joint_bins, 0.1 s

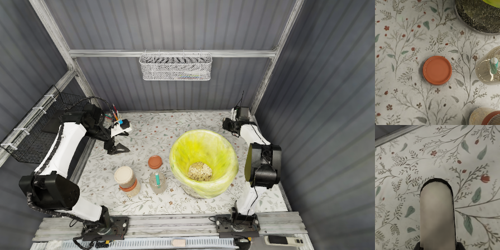R joints -7 104 76 -21 -15 15, 489 -317 148, 67 20 -72, -13 -92 -37, 26. L joints 1 89 93 -82 39 73, 303 210 258, 15 -63 -76, -97 -25 1, 94. Camera -130 -71 883, 65 -1 -76, -2 -100 0

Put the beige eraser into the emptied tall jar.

130 122 138 115 123 127 28 128 128 128 128 128 128 255
